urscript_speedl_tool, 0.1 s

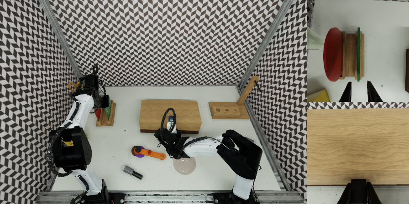R 79 804 459, 3 53 85, 100 -1 -2, 22. L -289 703 563, -3 87 49, 100 1 5, 25. Camera 879, -1 77 63, 100 2 0

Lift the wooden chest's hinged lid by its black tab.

speedl(in_tool([0.125, 0.001, 0.007, 0.00, 0.00, 0.00]), a=5) # right
rq_move(209) # right
speedl(in_tool([0.000, 0.000, 0.000, 0.00, 0.00, 0.00]), a=5) # left
rq_move(188) # left
